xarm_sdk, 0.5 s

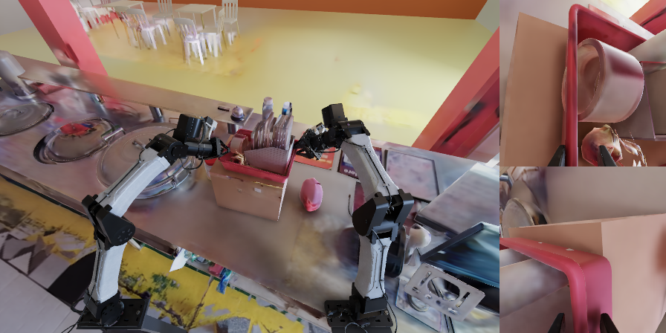R 486 -235 284, 41 60 -69, -29 -63 -72, 28. L 473 38 296, 52 -61 -60, -32 -79 52, 25. Camera -108 -70 836, 68 2 -74, 0 -100 -2
right.set_servo_cartesian([486.1, -234.6, 284.0, -133.6, -4.7, -30.1])
right.set_gripper_position(255)
left.set_servo_cartesian([473.2, 38.4, 296.0, 138.9, -37.4, 5.9])
left.set_gripper_position(229)

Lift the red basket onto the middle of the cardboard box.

right.set_servo_cartesian([463.1, -290.6, 338.2, -133.7, -10.1, -32.7])
right.set_gripper_position(264)
left.set_servo_cartesian([435.5, 88.0, 334.7, 139.7, -38.4, 6.3])
left.set_gripper_position(235)
